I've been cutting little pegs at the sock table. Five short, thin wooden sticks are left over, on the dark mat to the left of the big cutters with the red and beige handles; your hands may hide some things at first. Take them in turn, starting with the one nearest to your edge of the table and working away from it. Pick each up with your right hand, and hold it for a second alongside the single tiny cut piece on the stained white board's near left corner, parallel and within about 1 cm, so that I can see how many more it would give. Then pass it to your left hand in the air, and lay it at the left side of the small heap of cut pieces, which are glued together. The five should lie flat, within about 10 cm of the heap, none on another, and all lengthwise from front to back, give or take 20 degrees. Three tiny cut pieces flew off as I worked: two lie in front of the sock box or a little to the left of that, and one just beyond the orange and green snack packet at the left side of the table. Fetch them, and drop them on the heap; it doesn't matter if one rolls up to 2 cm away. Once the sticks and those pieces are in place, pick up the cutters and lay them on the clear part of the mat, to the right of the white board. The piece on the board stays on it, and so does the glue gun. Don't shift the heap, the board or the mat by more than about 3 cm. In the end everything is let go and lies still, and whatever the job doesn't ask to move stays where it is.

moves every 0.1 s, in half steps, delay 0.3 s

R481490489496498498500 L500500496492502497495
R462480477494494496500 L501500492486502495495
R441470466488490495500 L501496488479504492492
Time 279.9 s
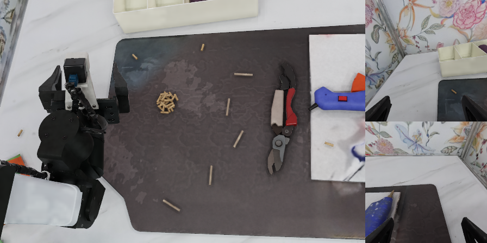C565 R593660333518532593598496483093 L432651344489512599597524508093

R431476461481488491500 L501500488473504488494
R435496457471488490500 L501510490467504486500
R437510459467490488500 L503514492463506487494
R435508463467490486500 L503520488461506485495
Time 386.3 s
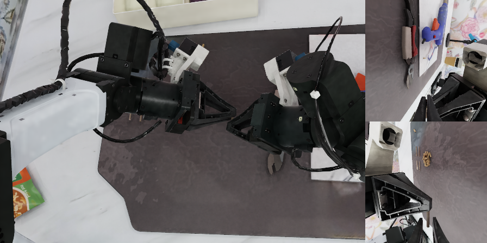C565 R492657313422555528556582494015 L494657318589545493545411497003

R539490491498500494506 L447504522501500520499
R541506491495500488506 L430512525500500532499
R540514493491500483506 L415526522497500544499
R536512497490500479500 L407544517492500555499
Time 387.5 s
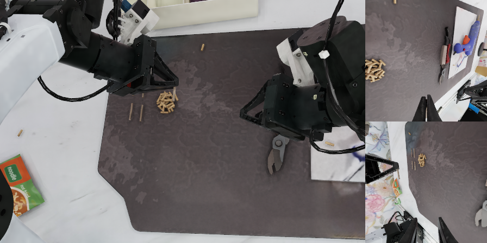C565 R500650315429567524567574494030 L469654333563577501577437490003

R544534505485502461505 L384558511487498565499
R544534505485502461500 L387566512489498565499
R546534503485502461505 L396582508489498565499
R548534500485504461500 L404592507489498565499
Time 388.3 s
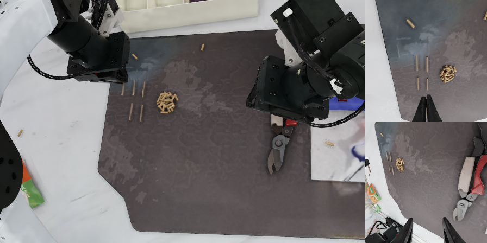C565 R504653320450585518585552490041 L444663342517599503598484491003

R548532492486502467500 L473570490491496519499
R540528495488502471500 L475562486491496515499
R542530495486502469506 L477556482489496513499
R544530495486502467506 L478548480489496513499
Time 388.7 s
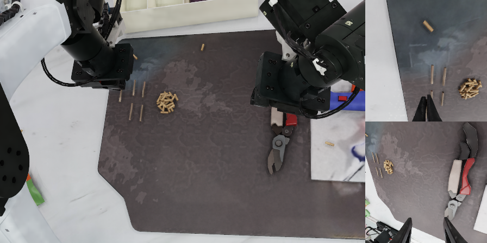C565 R507654322460591514590542488044 L441672344507600504599494491003

R542532495485502463506 L478542478487496513499
R544536493483502461500 L478540476487496513499
R543532487486502467500 L478540474485496513499
R543532485486502467500 L478540474485496513514
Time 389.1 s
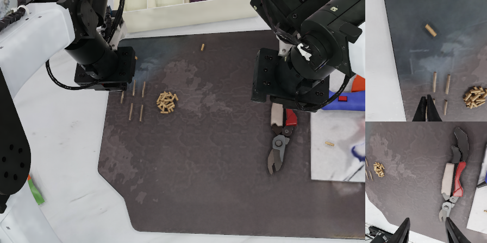C565 R508656324470595512594532487050 L441675345506600506599495490003

R541530481486502467500 L478540474485496513511
R535526485486502469500 L482534475487496511507
R533530482486500469507 L487518485492496507500
R537530479486500467507 L494504494
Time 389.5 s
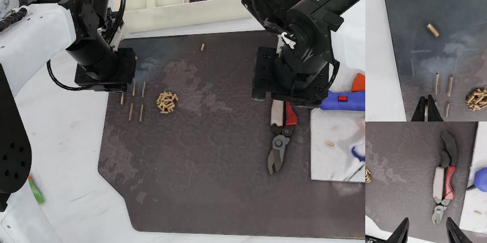C565 R510658325479597509596523486052 L440676344504600504599496491009

R534526477486502471500 L496500498
R532520478488502477500
R532516478489502481500
R533512480491502483500
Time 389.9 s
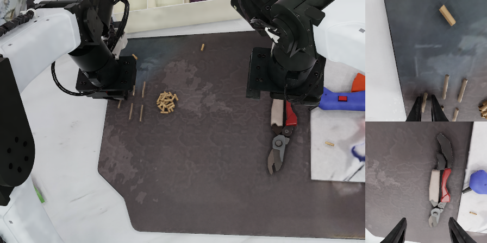C565 R511661326486599507598514486058 L438680342501600501600499492013

R529512480491502485500
R529512482491502485500
R525512482491502487500
R517510487493502490500
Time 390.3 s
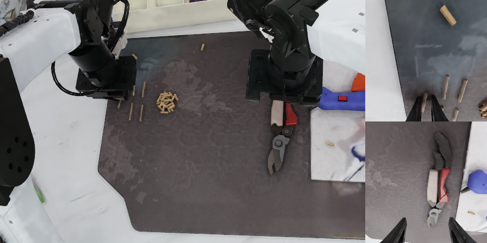C565 R511661326489599506598511486058 L438680342501600501600499492013

R510506493496502494500
R504502498
hold
hold
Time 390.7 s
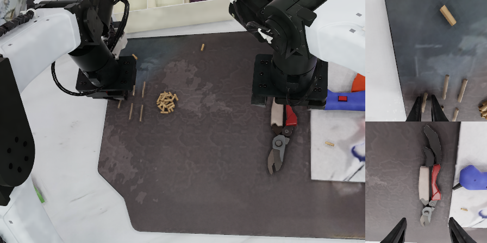C565 R514663324495600503599506486058 L438680342501600501600499492013

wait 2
R500504500500500498500 L498470496500502502500
R500508500498500494500 L496442496500504502500
R500512500497500492506 L475422492500510500500
R500514498498500494506 L460406497506514498500
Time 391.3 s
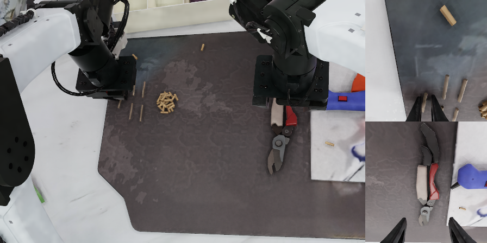C565 R515663323496600502599504485058 L438680342501600501600499492013

R502512496 L450406496508516495500
R504506496 L437422491508520495500
R504506496 L431442487508524495500
R502506496 L427458483508526495500
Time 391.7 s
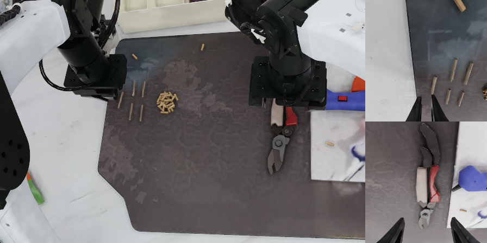C565 R514664324498600501599502485064 L433673340498600497600502490013

R502506496 L425466484508526495506
R502506496 L424472480508528495506
R502506496 L426476479508528497500
R502506496 L424478480508528497500
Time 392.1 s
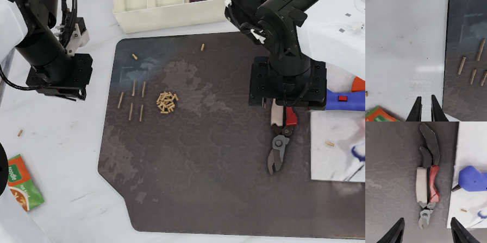C565 R514664324498600501599502485064 L420667337498600497599501484014

R502506496 L424476482508528497500
R502504498 L425476484510530497500
L425482484510530497505
L429488487510530497505
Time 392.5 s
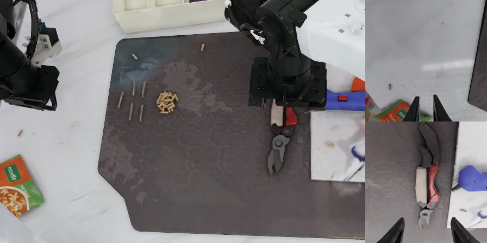C565 R514665324499600501599501485064 L406666333498600496597501477018

L437492493512528497500
L454494501512524497500
L471506510512522499500
L483518515512518499500
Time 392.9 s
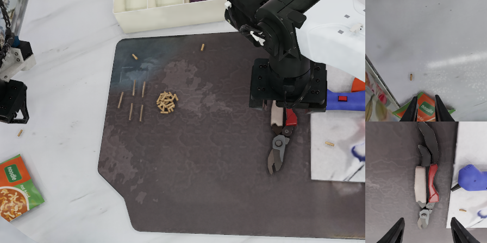C565 R515665323499600501599501485064 L393666328499600495595500468022

L489526517510514497500
L491528515510512497500
L489524517510510497500
L491520515510508497500
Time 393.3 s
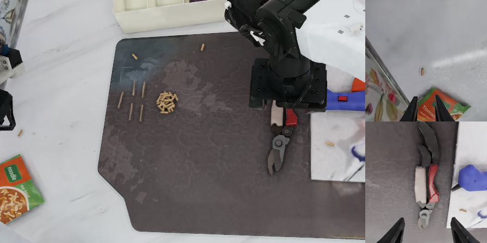C565 R515665324499600501599501485064 L387667326498600497592500461022

L493518517510508497500
L493520515510506497500
L495520514510506497500
L495514516510506497500
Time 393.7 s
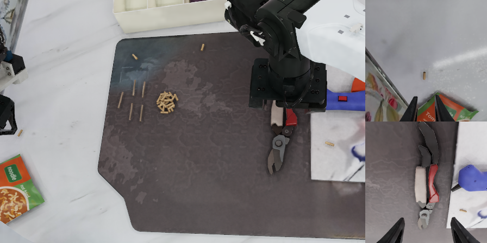C565 R515665324499600501599501485064 L386671326498600497591500458022

L497508516508506497500
L499504516508504497500
L499502516508504497500
L501500516510504497500
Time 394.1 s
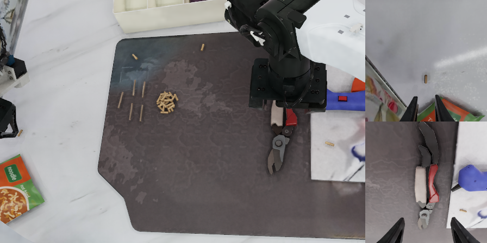C565 R515665324499600501599501485064 L385674325498600497590500457022

L501500516510502497500
L501500514508502497500
L503500510506502496500
L504500506504502496500
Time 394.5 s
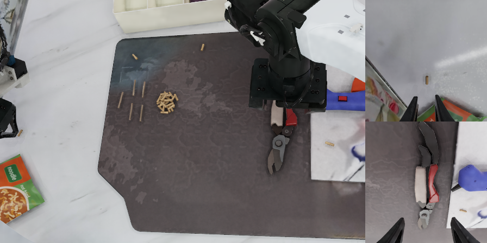C565 R515665324499600501599501485064 L384674326497600497590501456022

L504500504
hold
hold
hold
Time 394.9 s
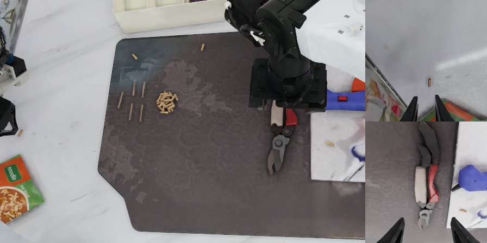C565 R515665324499600501599501485064 L384674327498600500589502455022

hold
hold
L502512500
L504522500500498500500
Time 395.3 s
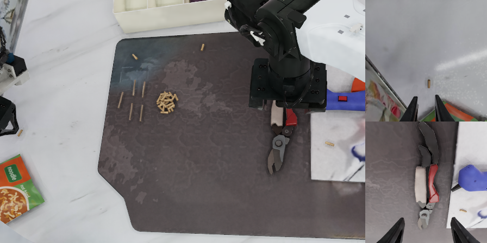C565 R515665324499600501599501485064 L385674327499600501589501455022

L506522500
L504520500
L502514504
L500514504
L502516502
L502516502
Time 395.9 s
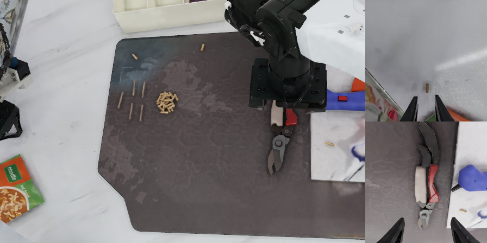C565 R515665324499600501599501485064 L385677327499600500589501455022

L502514502
L502514502
L502516502
L502516500
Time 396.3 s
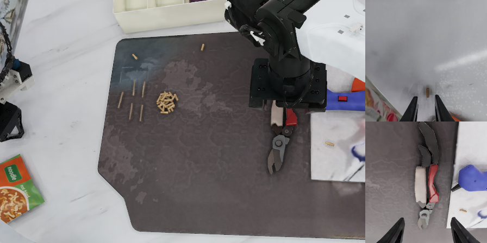C565 R515665324499600501599501485064 L385679327499600500589501455022

L502516500
L502512500
L504510500
L504510500
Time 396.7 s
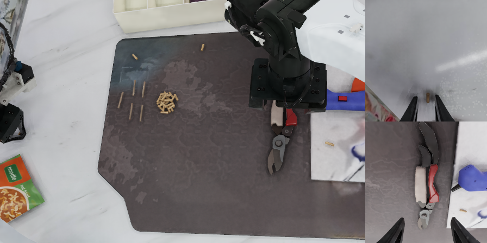C565 R515665324499600501599501485064 L385680327499600500589501455022

L506510498
L504510498
L504510498
L504510498
L504510498
L502506500498498498487
L500502500498498498487
L498502502498498500490
L494500504
L494502504
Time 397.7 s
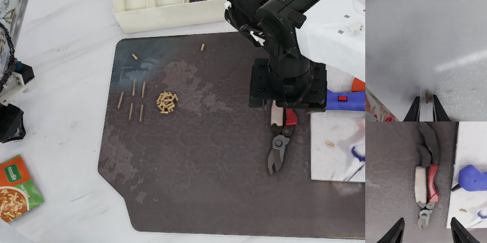C565 R515665324499600501599501485064 L385680327500600500589500455010

L494500504
L494500504
L494500504
L494500504500498502496
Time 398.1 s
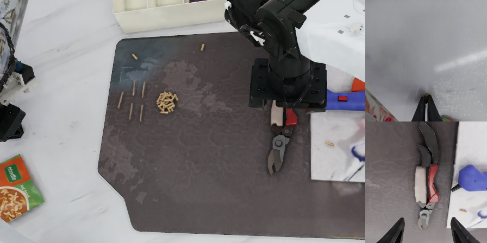C565 R515665324499600501599501485064 L385680327500600500589500455004

L494500504
L496500504
L496500504
L496500502
L498476502
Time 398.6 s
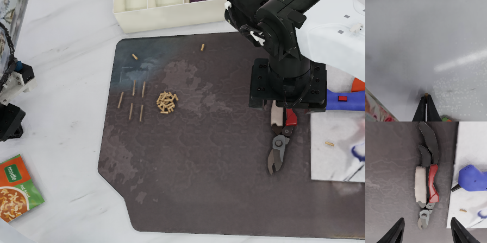C565 R515665324499600501599501485064 L385680327500600500589500455003

L498450502
L516416505
L538388499
L568398493
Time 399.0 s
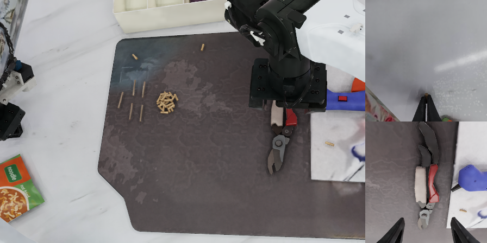C565 R515665324499600501599501485064 L385680328500600500590500456003

L590412493
L598434491
L598458491
L594470493
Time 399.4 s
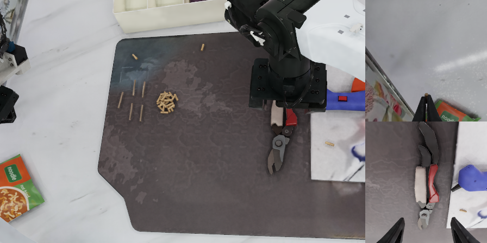C565 R515665324499600501599501485064 L389669331499600501590502456003

L594476493500496498498
L595482489
L595484489500494498498
L594486491500494498498
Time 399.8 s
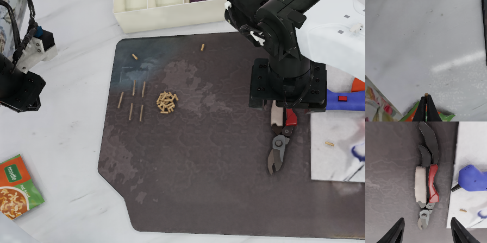C565 R515665324499600501599501485064 L404665334499600501589501454003

L592484493502494498498
L592486493502494498498
L592486495502494498498
L592488497502494498498
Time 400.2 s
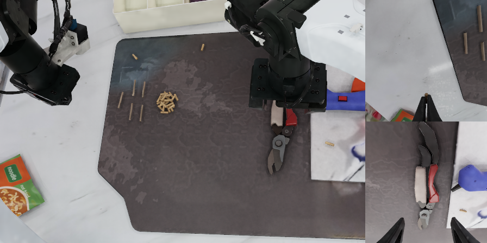C565 R515665324499600501599501485064 L421665335499600500588501453003

L590490501502492498498
L589490505502492498498
L589496509502494498498
L589500507500494498498
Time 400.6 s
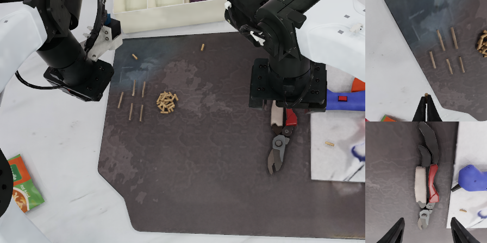C565 R515665324499600501599501485064 L434665336499600500588501453003

L587502508500494498498
L558498504500494498498
L546508503500494498498
L538514499500494496498
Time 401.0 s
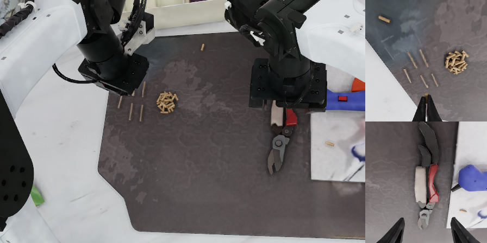C565 R515665324499600501599501485064 L450667338499600500588501453003

L538520503
L540518501
L536512501
L524510500
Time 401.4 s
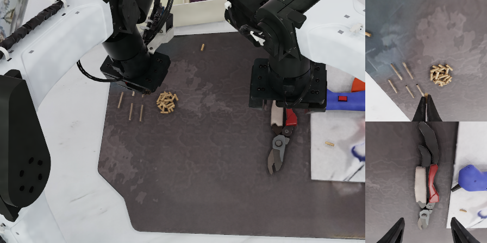C565 R515665324499600501599501485064 L456670339499600500590501456003

L516510499
L512510495
L509512491
L507516487
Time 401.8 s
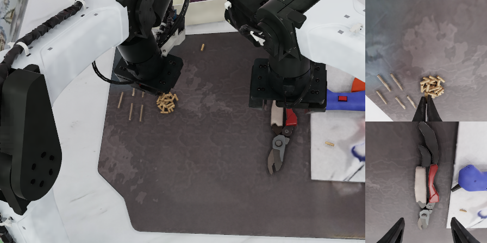C565 R515665324499600501599501485064 L460673340499600501590501456003

L507520483
L507516483
L507510483
L507504483
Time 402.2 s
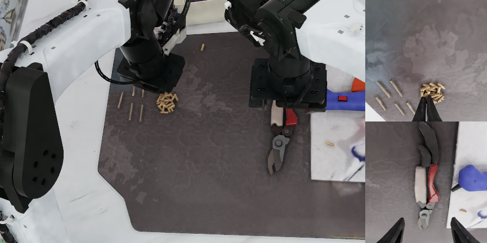C565 R515665324499600501599501485064 L460675341500600502590501457003

L505502482
L504502480
L504502480
L505500484
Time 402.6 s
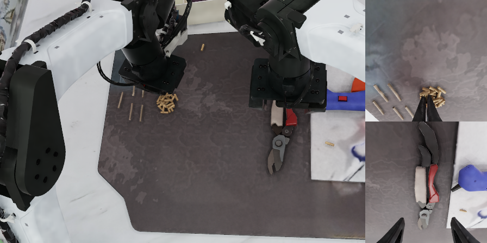C565 R515665324499600501599501485064 L460676341500600503590501457003

L501496490
L500494494
L500494494
L500494494
